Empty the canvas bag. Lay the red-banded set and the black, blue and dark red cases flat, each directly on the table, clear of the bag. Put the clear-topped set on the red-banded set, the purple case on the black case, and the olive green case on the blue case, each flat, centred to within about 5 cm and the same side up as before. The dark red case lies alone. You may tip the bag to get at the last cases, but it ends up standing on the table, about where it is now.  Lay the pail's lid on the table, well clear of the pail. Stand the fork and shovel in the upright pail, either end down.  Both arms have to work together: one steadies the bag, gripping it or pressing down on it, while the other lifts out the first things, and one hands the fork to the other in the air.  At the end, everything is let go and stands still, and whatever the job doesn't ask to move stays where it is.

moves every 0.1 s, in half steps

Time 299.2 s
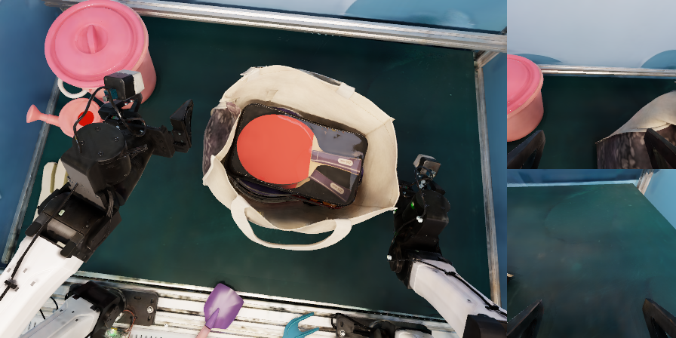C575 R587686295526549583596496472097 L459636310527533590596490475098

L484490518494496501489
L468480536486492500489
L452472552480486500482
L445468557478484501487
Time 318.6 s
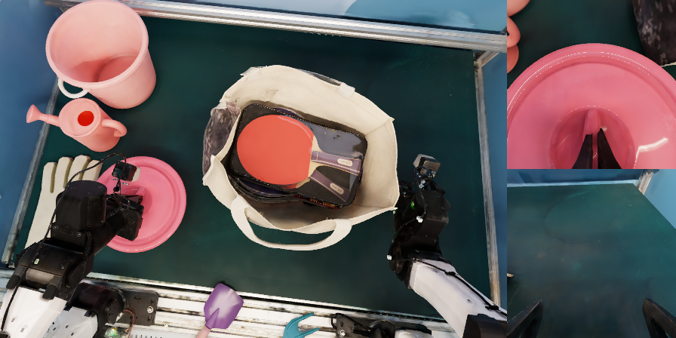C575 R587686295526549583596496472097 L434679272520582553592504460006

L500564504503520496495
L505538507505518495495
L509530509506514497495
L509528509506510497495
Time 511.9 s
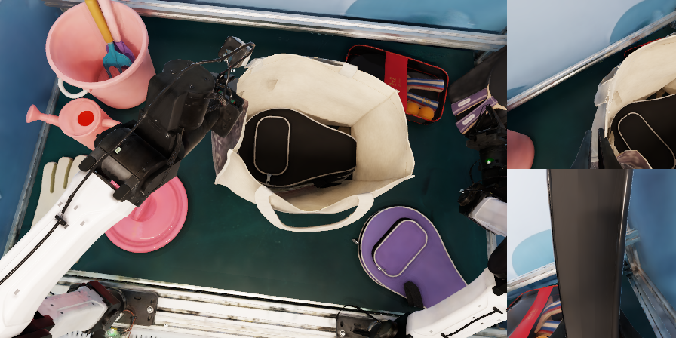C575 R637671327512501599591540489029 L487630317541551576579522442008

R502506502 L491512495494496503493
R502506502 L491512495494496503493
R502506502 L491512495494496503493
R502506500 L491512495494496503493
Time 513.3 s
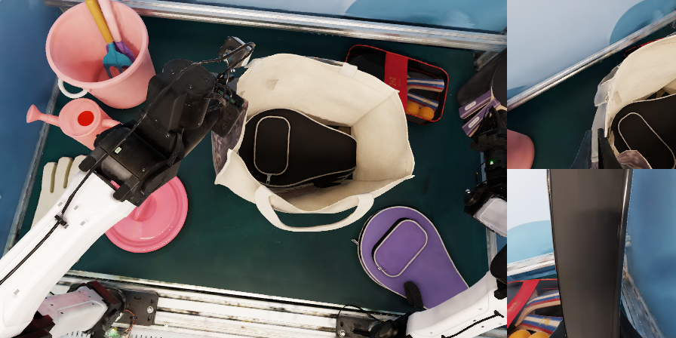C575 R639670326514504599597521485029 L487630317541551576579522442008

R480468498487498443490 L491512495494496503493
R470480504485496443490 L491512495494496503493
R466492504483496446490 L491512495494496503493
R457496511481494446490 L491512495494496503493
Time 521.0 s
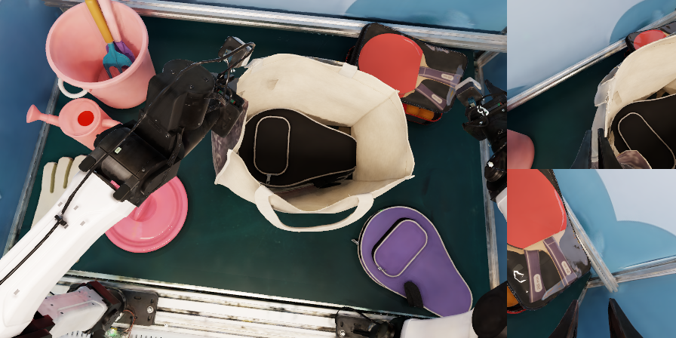C575 R619656331503535594558423526028 L487630317541551576579522442008

R545482525523508554493 L491512495494496503493
R548484532523508554492 L491512495494496503493
R547486537523508554495 L491512495494496503493
R544492543523506554494 L491512495494496503493
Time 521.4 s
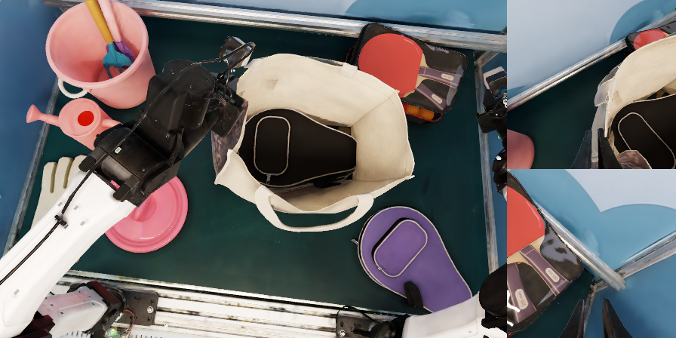C575 R627657336502527596577439516018 L487630317541551576579522442008

R542500547523504554500 L491512495494496503493
R535508554521500556495 L491512495494496503493
R529512557519498556500 L491512495494496503493
R517520560515494557495 L491512495494496503493
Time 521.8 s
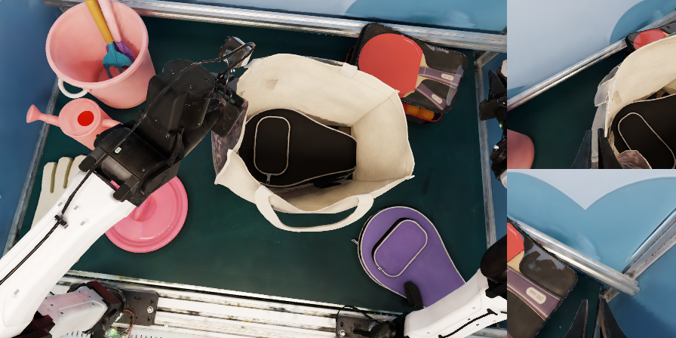C575 R634662345499520598591461510011 L487630317541551576579522442008

R509528559509492555500 L491512495494496503493
R503532560505484554500 L491512495494496503493
R499536559500478552500 L491512495494496503493
R511536543497470545500 L491512495494496503493
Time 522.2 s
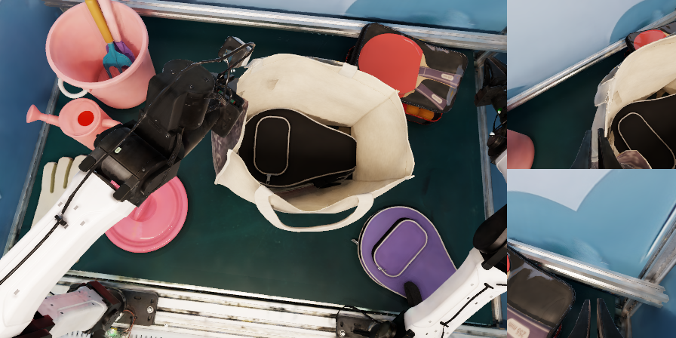C575 R637667356489515598598483514008 L487630317541551576579522442008

R525540523494466537500 L491512495494496503493
R526542515491476527492 L491512495494496503493
R522544513488486520492 L491512495494496503493
R498546518486492516500 L491512495494496503493
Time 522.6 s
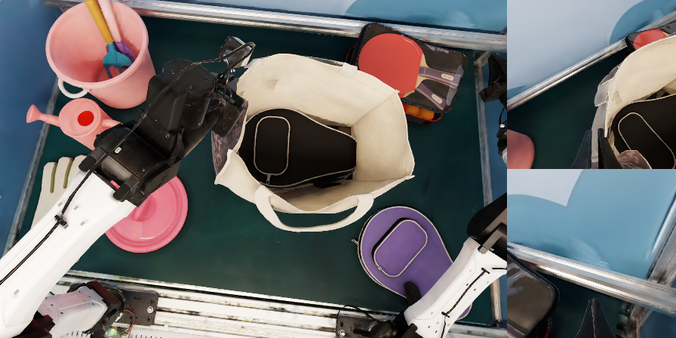C575 R643671360478513597597493523000 L487630317541551576579522442008

R484542520487494512500 L491512495494496503493
R480544519487496510500 L491512495494496503493
R483540512489496509500 L491512495494496503493
R485532512491498507500 L491512495494496503493
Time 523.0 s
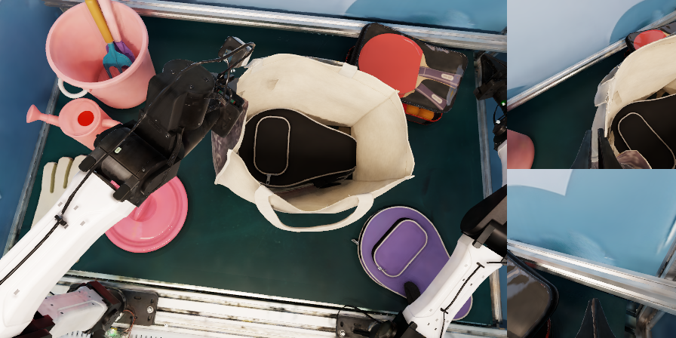C575 R642675363477516596597497524000 L487630317541551576579522442008

R485526512493498505500 L491512495494496503493
R486522514495498505500 L491512495494496503493
R486522516 L491512495494496503493
R486524516 L491512495494496503493
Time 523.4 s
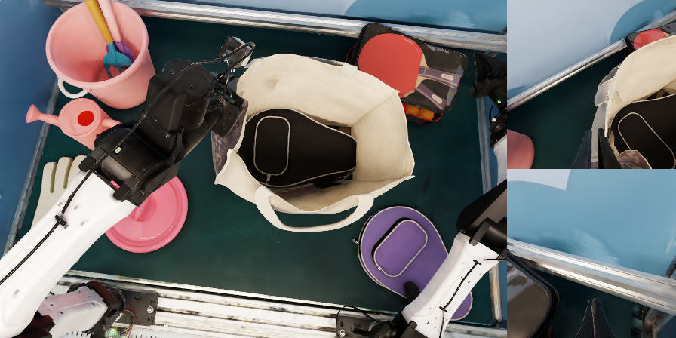C575 R640677365476516596597498525000 L487630317541551576579522442008

R489524511495500505500 L491512495494496503493
R491520507494500503500 L491512495494496503493
R495514505 L491512495494496503493
R496510502 L491512495494496503493
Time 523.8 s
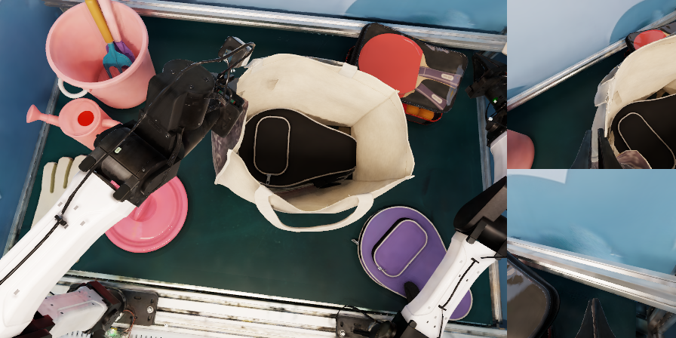C575 R640679366476517595597499525000 L487630317541551576579522442008

R496510502 L491512495494496503493
R496512502 L491512495494496503493
R496510502 L491512495494496503493
R496508502 L491512495494496503493
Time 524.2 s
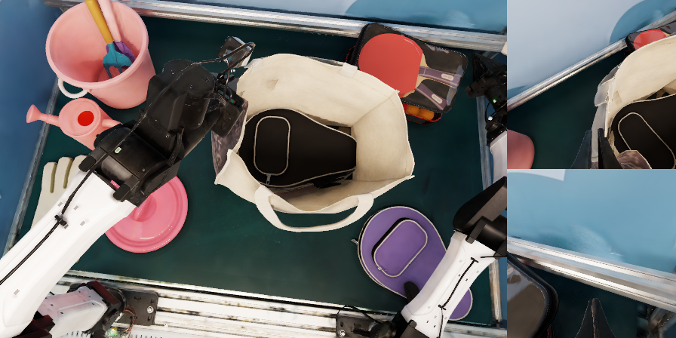C575 R639679366475518595597500525000 L487630317541551576579522442008

R496504500 L491512495494496503493
L491512495494496503493
L491512495494496503493
L491512495494496503493
L491512495494496503493
L491512495494496503493
R500500500502498500526 L491512495494496503493
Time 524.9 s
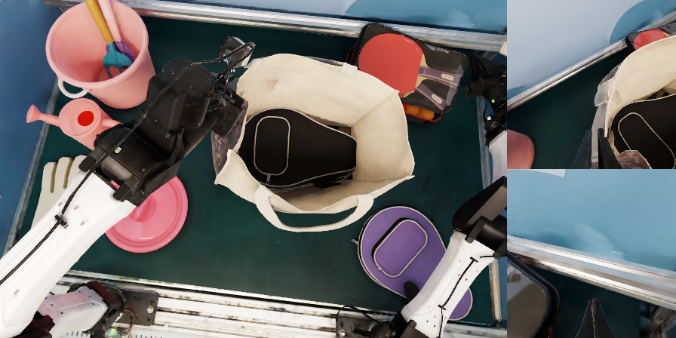C575 R639680366475519595597501525004 L487630317541551576579522442008

R498500500502496500526 L491512495494496503493
R494500503502492500536 L491512495494496503493
R490502503500490500519 L491512495494496503493
R484504502500490500510 L491512495494496503493
